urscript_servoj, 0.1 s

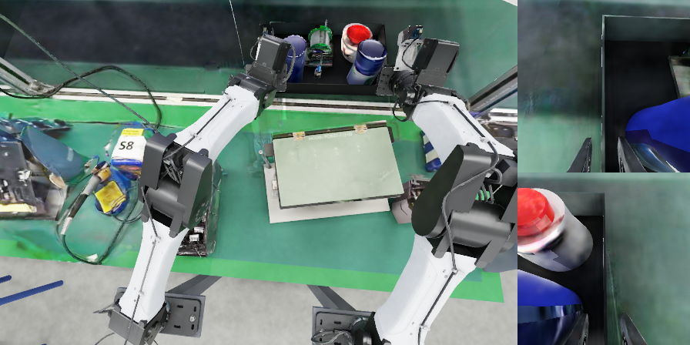R joints -9 142 107 -7 -7 -8, 641 -308 34, 75 1 -66, 2 -100 1, 31. L joints -22 152 125 -17 -17 -17, 637 19 31, 75 0 -66, 2 -100 2, 25. Camera 186 -17 626, 25 6 -97, 8 -100 -4
servoj([-0.1562, 2.4862, 1.8734, -0.1164, -0.1246, -0.1317]) # right
rq_move(171) # right
servoj([-0.3891, 2.6527, 2.1841, -0.2959, -0.2948, -0.3048]) # left
rq_move(187) # left

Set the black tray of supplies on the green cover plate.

servoj([-0.1511, 2.5049, 1.8758, -0.0963, -0.1178, -0.1124]) # right
rq_move(172) # right
servoj([-0.3876, 2.6566, 2.1772, -0.2811, -0.2946, -0.3044]) # left
rq_move(188) # left
